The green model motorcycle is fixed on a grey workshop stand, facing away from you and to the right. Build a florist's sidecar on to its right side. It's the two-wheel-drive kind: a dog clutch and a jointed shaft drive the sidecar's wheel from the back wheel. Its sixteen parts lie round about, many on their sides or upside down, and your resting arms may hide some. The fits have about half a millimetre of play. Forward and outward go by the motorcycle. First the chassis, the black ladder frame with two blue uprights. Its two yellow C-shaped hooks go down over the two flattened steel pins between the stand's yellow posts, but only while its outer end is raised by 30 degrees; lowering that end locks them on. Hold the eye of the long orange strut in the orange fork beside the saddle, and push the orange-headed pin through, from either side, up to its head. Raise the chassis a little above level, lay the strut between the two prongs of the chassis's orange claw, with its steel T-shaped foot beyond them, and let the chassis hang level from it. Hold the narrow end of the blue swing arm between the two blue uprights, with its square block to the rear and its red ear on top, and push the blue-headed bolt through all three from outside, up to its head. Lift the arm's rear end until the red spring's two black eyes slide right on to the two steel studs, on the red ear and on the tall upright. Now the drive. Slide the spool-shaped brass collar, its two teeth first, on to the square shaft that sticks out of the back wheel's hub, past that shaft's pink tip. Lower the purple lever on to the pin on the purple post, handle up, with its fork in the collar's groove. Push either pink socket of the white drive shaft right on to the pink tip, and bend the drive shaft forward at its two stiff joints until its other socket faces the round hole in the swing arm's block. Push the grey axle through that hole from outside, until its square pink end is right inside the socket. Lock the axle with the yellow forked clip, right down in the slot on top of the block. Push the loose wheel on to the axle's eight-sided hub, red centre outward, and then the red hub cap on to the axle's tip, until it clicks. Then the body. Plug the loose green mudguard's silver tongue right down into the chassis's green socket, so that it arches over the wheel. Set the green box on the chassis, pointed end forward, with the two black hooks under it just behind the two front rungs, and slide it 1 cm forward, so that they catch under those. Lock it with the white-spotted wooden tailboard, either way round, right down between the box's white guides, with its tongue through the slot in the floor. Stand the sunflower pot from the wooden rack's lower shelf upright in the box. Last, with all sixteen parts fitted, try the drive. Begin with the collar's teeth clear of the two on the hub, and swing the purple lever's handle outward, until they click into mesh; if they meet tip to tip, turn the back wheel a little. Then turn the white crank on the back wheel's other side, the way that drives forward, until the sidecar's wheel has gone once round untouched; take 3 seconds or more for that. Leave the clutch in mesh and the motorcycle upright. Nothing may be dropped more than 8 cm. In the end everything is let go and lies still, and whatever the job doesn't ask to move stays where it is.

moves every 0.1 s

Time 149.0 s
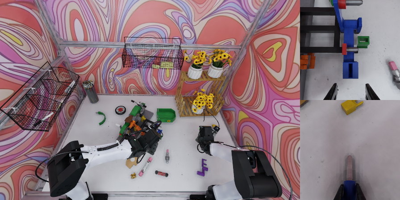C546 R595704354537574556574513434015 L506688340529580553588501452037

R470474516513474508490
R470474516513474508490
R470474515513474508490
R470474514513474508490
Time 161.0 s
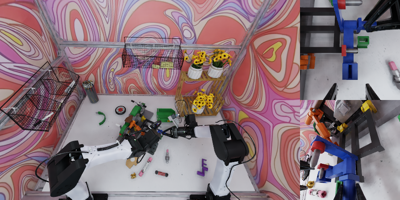C546 R524694359407534511533571562016 L507688340529579553588501452037

R500500500501500500515
R500500500501500500513
R502502499
R503503499
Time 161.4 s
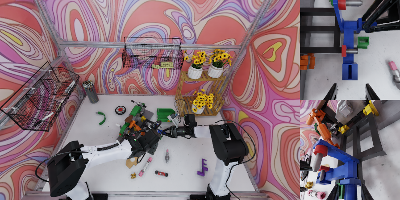C546 R523693360406533511532570564029 L507688340529579553588501452037

R503503498497501499500
R503503498497501499500
R503503498497501499500
R503502499
R502502499
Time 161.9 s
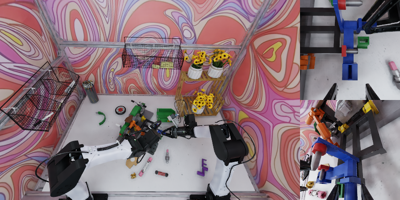C546 R523694359406534510533571563029 L507688340529579553588501452037

hold
hold
hold
hold
R506498498 L487493495499498500500
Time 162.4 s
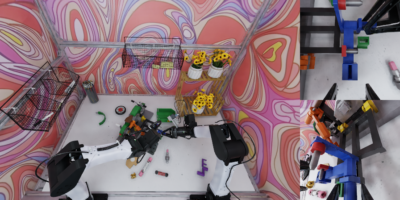C546 R523694359407534510533571562029 L507688340529580553588501452037

R512497496500499500500 L474487490498496500500
R511497496 L475487490498496500500
R515491497 L466486489497494501500
R517484498503498501500 L459491488496492502500
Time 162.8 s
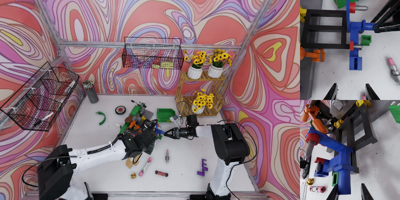C546 R527696358407536510535573559029 L501683338529579554589499454037

R522480499504498502500 L451495485494491503500
R517481493505496499500 L446494484493491503500
R509485484505494496500 L447493485493491503500
R501488477504492494500 L448495484493491503500
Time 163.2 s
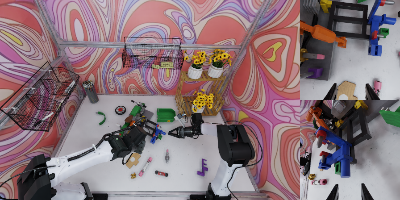C546 R534692357408538511537571561029 L488678336524581554592498462037

R496492475505491490500 L448498482492491504500
R494495475505490487500 L447499481491491504500
R493497476505489486500 L447500482491492504500
R493497477505489485500 L447500481491492504500
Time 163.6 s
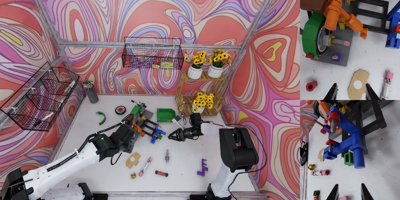C546 R532692351413549504539565566029 L473673334518583553596497471037

R495498478505490484500 L448502480491493504500
R495498478505490484500 L450502480491494504500
R495498478505490484500 L450505481491495505500
R495498478505490483500 L450508482492497505500
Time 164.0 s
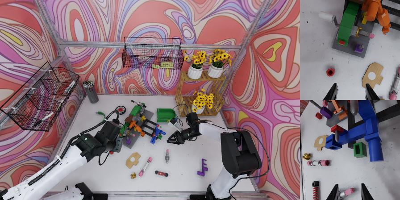C546 R531692345420560499542557570029 L460671332513585551598496481037

R495498480505491484500 L453510483492499505500
R495498477506490482500 L469511485493501504500
R495498475506489480500 L486510487495504503500
R494499473506488478500 L497510489495505502500
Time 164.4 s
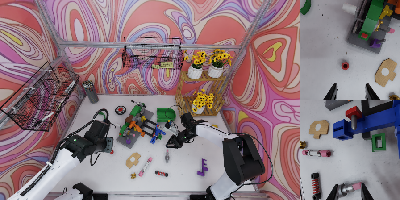C546 R528692337434575493543545578029 L449671331509587548599498485037

R494499472506487477500 L498509490496504501500
R496500473506488476500 L498507491497503501500
R497500473506489476500 L498507492497502501500
R498500474506490476500 L497505494
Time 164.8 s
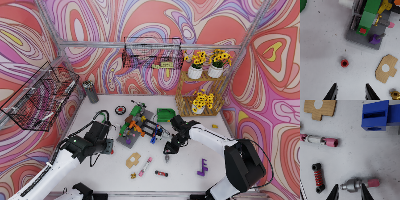C546 R524693327454588489539531587029 L449673329510588546598498482037

R499500474506491475500 L498503496
R499500475506491475500 L498502498
R499500475506491475500
R500501475506491475500
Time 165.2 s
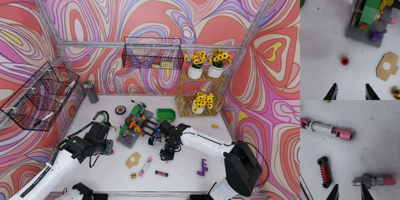C546 R521693319476597490532517593029 L448673328510589545598498481037

R501503475505492475500
R502506474505492474500
R502506476505493474500
R504504483504496480500
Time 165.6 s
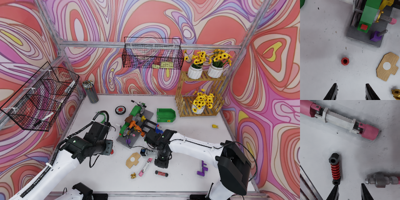C546 R518695310499600493523507597029 L448673328510589545598498482037

R506504487503498485500
R507504489502500489500
R504504489502500491500
R501504488501499492500
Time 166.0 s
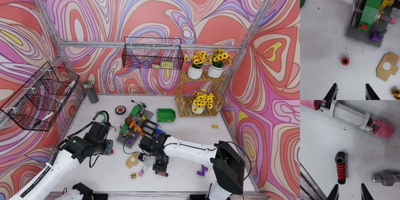C546 R518696307508600495522503597029 L448673328510589545598498482037

R501504489501499493500
R501503490501499494500
R501503490501499494500
R501503490500499494500
